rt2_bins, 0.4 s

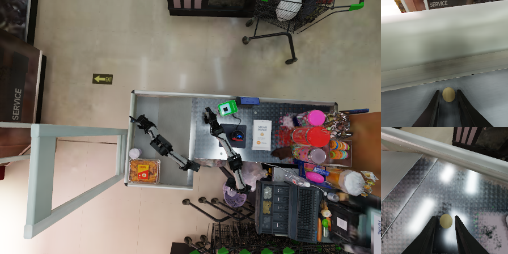R 460 259 14, 50 52 -70, 72 -69 0, 35. L 151 790 -60, -14 74 -66, 98 18 -1, 31. Camera 248 322 1308, 4 1 -100, 40 -92 0

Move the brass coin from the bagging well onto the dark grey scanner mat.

0 128 129 129 129 127 129 189 128 128 128 128 127 128 201
